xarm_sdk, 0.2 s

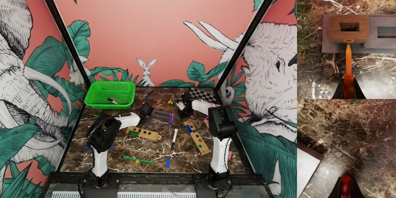R 426 -207 15, 21 7 -98, 33 -94 1, 14. L 378 71 41, 49 -11 -86, -22 -98 0, 13. Camera -122 54 879, 64 0 -77, 1 -100 1
right.set_servo_cartesian([426.3, -207.3, 14.6, 179.7, -12.7, 19.6])
right.set_gripper_position(126)
left.set_servo_cartesian([378.1, 71.0, 41.1, 179.7, -30.3, -12.6])
left.set_gripper_position(122)

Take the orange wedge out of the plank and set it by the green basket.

right.set_servo_cartesian([426.9, -207.2, 14.5, 179.5, -13.0, 19.7])
right.set_gripper_position(245)
left.set_servo_cartesian([378.1, 71.0, 41.1, 179.7, -30.4, -12.6])
left.set_gripper_position(0)
